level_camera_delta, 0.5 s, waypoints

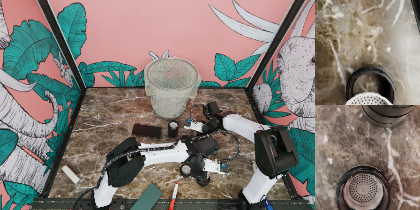R 202 825 471, -41 90 14, 29 -2 96, 71. L 209 810 273, 42 90 -11, -25 0 -97, 43. Camera 890, 0 77 64, 100 0 0

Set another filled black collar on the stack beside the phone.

R487530504499499499500 L507524496500499502457
